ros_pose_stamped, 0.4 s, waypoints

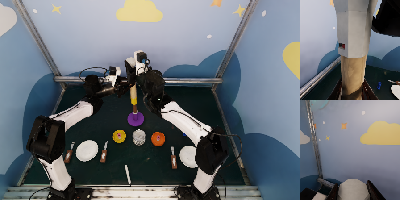R 451 15 456, 84 49 22, 51 -86 -2, 45. L 448 21 334, 35 -93 8, -94 -35 3, 31. Camera -125 -53 885, 64 -2 -77, -1 -100 2
right_pose: {position: {x: 0.4513, y: 0.0153, z: 0.4557}, orientation: {x: -0.604, y: -0.156, z: -0.752, w: 0.214}}
right_gripper: {position: 0.0445}
left_pose: {position: {x: 0.4481, y: 0.0214, z: 0.3336}, orientation: {x: 0.564, y: -0.376, z: 0.598, w: 0.428}}
left_gripper: {position: 0.0310}

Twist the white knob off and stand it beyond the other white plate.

right_pose: {position: {x: 0.4436, y: 0.0223, z: 0.4556}, orientation: {x: -0.565, y: -0.262, z: -0.707, w: 0.334}}
right_gripper: {position: 0.0341}
left_pose: {position: {x: 0.4496, y: 0.0209, z: 0.3249}, orientation: {x: 0.577, y: -0.369, z: 0.587, w: 0.432}}
left_gripper: {position: 0.0000}
